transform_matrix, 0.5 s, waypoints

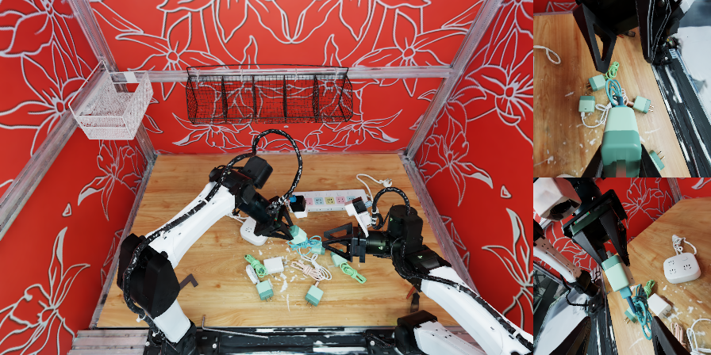R 204 -92 232, 19 96 -19, 77 -27 -58, 57. L 227 9 232, -21 -70 -68, -97 21 8, 28. Camera -134 63 880, 65 1 -76, -1 -100 -1
right matrix: 0.610 0.769 0.192 0.204 0.031 -0.266 0.963 -0.092 0.792 -0.581 -0.186 0.232; gripper: 0.057
left matrix: -0.088 -0.975 -0.205 0.227 -0.682 0.209 -0.700 0.009 0.726 0.078 -0.684 0.232; gripper: 0.028

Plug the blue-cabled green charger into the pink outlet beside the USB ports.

right matrix: 0.330 0.929 0.167 0.205 0.028 -0.187 0.982 -0.094 0.944 -0.319 -0.088 0.245
left matrix: 0.167 -0.931 -0.324 0.223 -0.556 0.182 -0.811 -0.005 0.814 0.316 -0.487 0.252; gripper: 0.000
